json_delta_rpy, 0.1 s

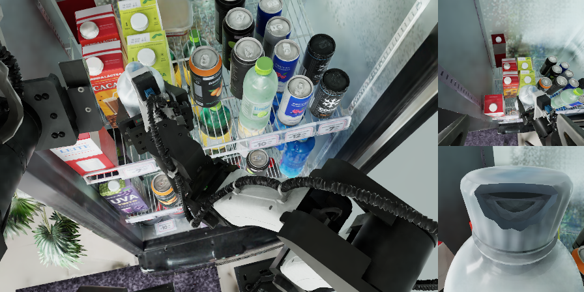R 338 34 593, 95 25 -20, 26 -97 -1, 73. L 236 117 849, 84 -10 -54, -9 -99 5, 94. Camera -17 -15 1210, 35 -8 -93, -23 -97 0

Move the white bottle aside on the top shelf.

{"right": {"position": {"x": -1.4, "y": -1.5, "z": -5.6}, "rotation": {"roll": -0.7, "pitch": 1.0, "yaw": -0.4}, "grip": 0.36}}
